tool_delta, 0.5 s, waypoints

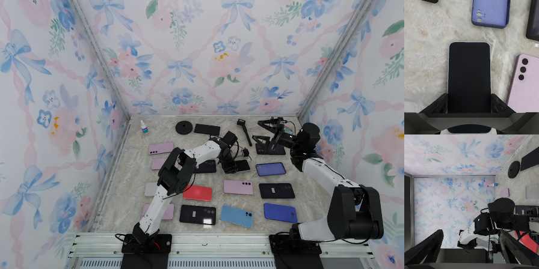R 234 583 490, -91 0 42, 0 100 0, 91. L 160 857 474, 45 89 4, 17 -4 -98, 69. Camera 885, 0 78 63, 100 0 0

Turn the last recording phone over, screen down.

R500500500500500500501 L517515398480543445459
